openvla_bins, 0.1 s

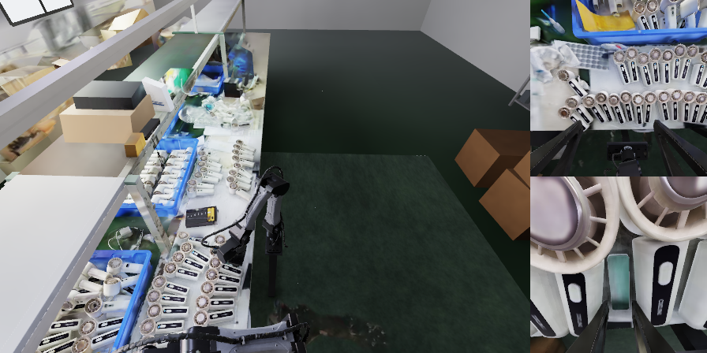R -136 405 1191, -16 70 70, 15 -68 72, 32. L -250 512 660, -45 63 63, 4 -69 72, 93. Camera 1137, 0 -73 -68

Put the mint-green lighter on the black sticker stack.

128 129 130 128 128 128 88 128 128 128 128 128 128 255
